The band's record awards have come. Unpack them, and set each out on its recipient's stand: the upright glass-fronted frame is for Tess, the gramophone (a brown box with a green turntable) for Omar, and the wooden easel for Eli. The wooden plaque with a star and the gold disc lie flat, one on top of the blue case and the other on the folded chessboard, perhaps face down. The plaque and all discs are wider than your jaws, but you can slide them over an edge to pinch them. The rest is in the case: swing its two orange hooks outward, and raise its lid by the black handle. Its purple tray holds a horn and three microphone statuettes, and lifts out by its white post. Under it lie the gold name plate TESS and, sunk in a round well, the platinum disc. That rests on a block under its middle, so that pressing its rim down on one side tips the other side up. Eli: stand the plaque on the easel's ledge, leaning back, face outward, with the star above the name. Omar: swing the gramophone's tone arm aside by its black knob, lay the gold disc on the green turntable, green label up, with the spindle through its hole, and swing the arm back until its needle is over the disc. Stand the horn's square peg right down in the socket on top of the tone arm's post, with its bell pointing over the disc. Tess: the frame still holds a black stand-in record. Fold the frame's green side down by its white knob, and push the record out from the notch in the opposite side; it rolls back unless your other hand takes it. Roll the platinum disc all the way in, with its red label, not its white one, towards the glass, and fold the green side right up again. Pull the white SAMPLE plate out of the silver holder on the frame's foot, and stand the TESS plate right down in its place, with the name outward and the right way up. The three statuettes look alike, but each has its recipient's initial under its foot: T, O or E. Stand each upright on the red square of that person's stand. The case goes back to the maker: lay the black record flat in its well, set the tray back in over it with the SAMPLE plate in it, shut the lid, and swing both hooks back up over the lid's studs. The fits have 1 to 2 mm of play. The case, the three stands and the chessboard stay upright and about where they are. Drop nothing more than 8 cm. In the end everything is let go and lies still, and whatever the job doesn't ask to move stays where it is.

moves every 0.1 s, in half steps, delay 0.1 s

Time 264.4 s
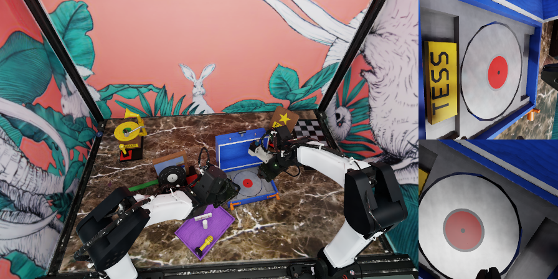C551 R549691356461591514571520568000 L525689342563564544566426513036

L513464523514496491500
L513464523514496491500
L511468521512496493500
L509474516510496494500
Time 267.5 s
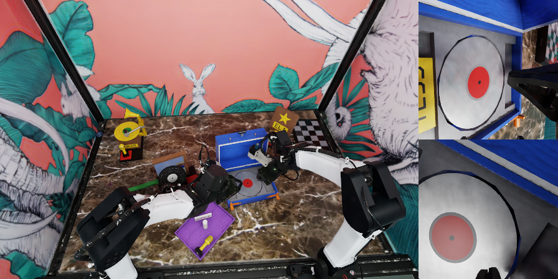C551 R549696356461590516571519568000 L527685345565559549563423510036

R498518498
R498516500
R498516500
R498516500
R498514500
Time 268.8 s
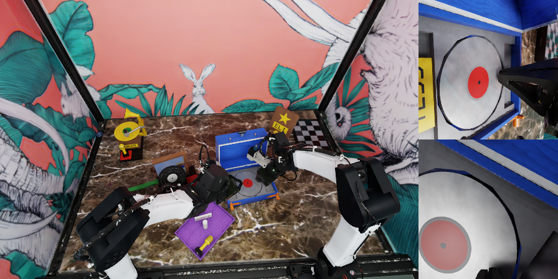C551 R549699357460590515570520568000 L527684345565559549563423510036

R502528494
R502526494
R502520492
R502514492
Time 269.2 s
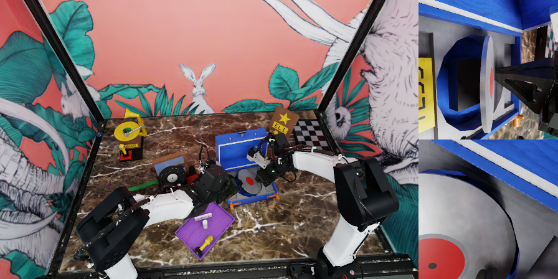C551 R549701357459590515570520568000 L527684345565559549563423510036

R500512492
R500512492
R500512492
R500512492
R502510492
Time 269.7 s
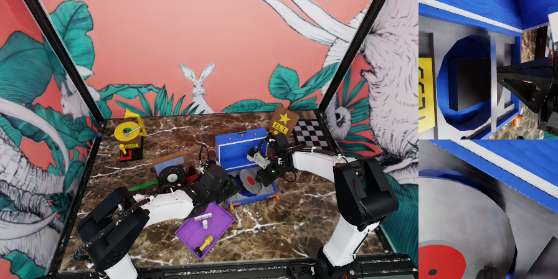C551 R549701357459590516570520568000 L527684345565559549563423510036

R502510492
R502510492
R502508492
R502508492
R502508492
R502508492
R502508492
R502508492
R502508492
R502508492 L510512504496498504500
R502508492 L520524511492494510500
R502508492 L520524511492494510500
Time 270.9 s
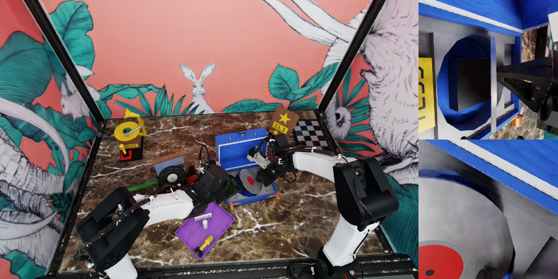C551 R549702358459590516570520568000 L527685345564559549563423510036

R502508492 L525522517494494506500
R502508492 L521522519498496502500
R502508492 L523520523
R502508492 L519516519
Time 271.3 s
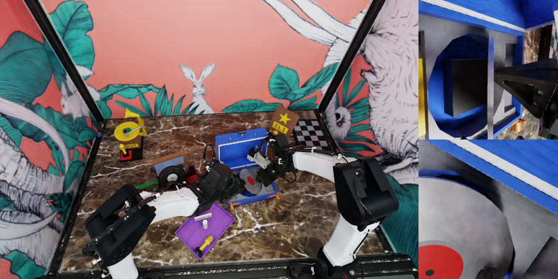C551 R549702358459590516570520568000 L530686346563561548565425511036

R502508492 L519510521
R502508492 L519510519
R502508492 L523514521
R502508492 L523516521
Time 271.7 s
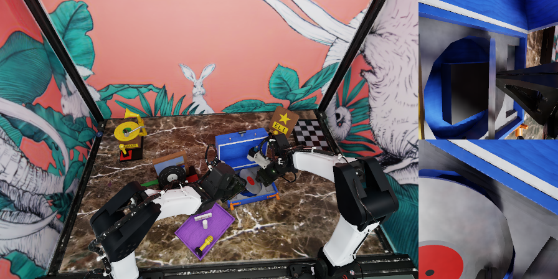C551 R549702358459590516570520568000 L531688348563561548565425511036

R502508492 L521516519
R502508492 L517514517
R502508492 L515510515
R502508492 L513508513
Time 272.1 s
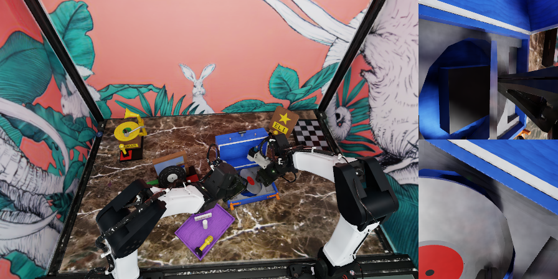C551 R549702358459590516570520568000 L533689349563561548565425512036

R502508492 L511506513
R502508492 L511506513
R502508492 L511506513
R502508492 L510506510
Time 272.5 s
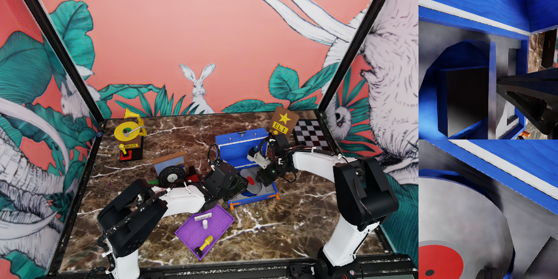C551 R549702358459590516570520568000 L534689349563561548565425512036

R502508492 L504504506
R502508492
R502508492
R502508492
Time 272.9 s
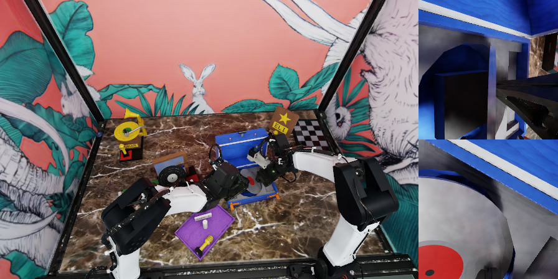C551 R549702358459590516570520568000 L534690350562561549564424512036

R502508492
R502508492
R502508492
R502508492 L500502500500500500464
R502508492 L500502500500500500464
R502508492 L500502500500500500485
R502508492
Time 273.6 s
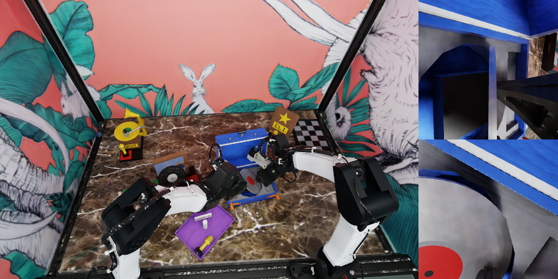C551 R549702358459590516571520568000 L534690350562561549565425512005

R502508492
R502508492
R511482486
R521454483
R527438485 L486488491496500502497
R531422483 L473478485494498504497
R530420503 L467466480494498506497
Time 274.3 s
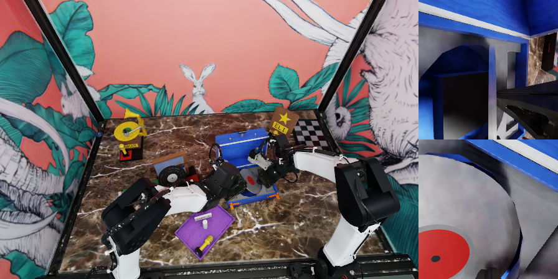C551 R550701354460591512570522568000 L534690350562561549564424512005

R529426515510502500500 L463456474494500506497
R517438519512500501500 L465452476
R507444520514500501500 L467452480
R503444524516500503500 L466452460502504506497
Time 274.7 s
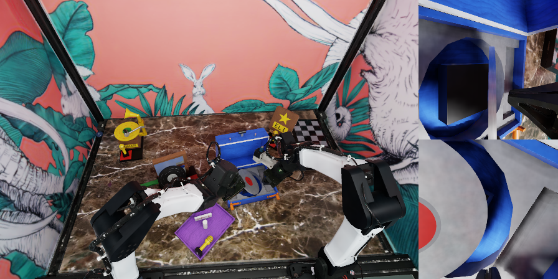C551 R554698352462592508571524566000 L532686348561564547566426515005

R501444526518500503500 L463450438504508508497
R501444528520500503500 L459442424508512508497
R501444530520500503500 L462438422510514508497
R501450528518500503500 L461440426512516509497
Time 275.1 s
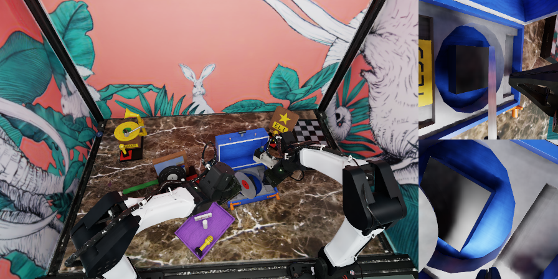C551 R555696353461592509571523567000 L527679340560565546568428513005

R501470518512500501500 L457446430512516511497
R502492506 L443454435511520515497
R502504498 L433458439513526517497
R502506498 L420466446515532517497
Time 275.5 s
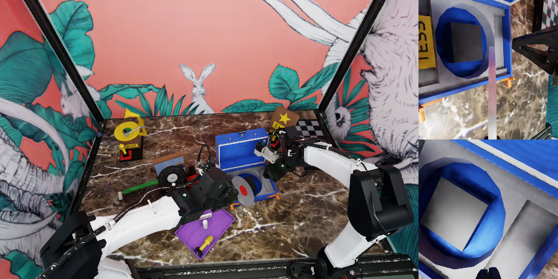C551 R555690356461591515571519568000 L522670331562565544571430505005

R500504498 L416474446515538517497
R500504498 L412482452517540519497
R500504498 L414486452517544519497
R500504498 L416490454517546517497
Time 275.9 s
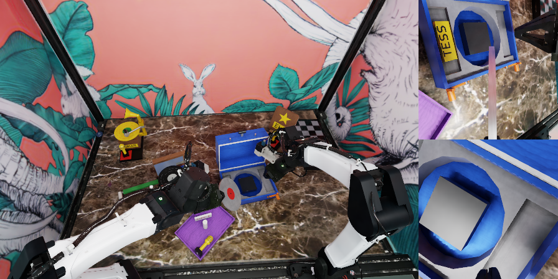C551 R555690356461591515571519568000 L509665326563566542575435490005

R500504498 L414494456517548517497
R500504498 L418492458519550515497
R500504498 L422486458521552513497
R500504498 L424482458524554511497
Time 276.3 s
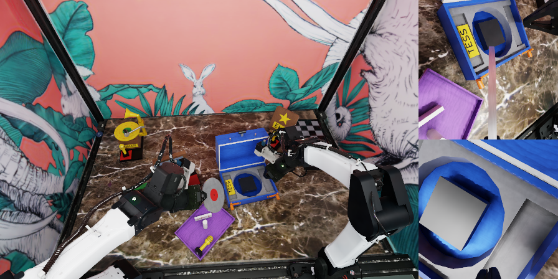C551 R555690356461591515571519568000 L495662325563567538577442474005

R500504498 L426480459524554511497
R500504498 L430478461524556509497
R500504498 L434474463526556507497
R500504498 L436472465528556505497
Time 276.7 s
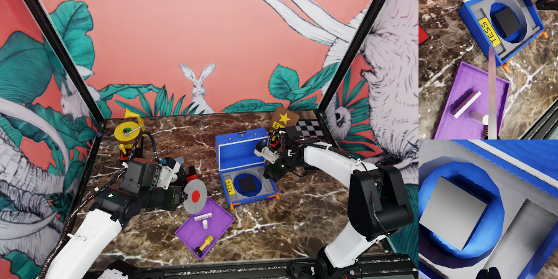C551 R555690356461591515571519568000 L480662324563570534577452458005

L438476465528556505497
L439476467528556505497
R500504498 L441474469528554505497
L445474473528552505497
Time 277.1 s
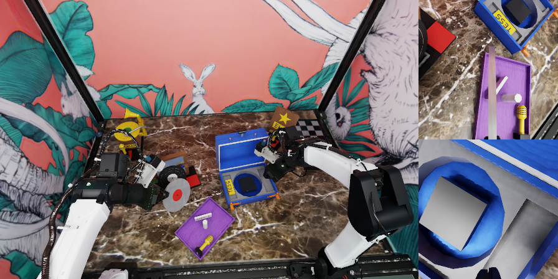C551 R555690356461591515571519568000 L465661326562572531572463442005

L447474476530552503497
L445480479528550503497
L445482483528548505497
L447484488526544505497
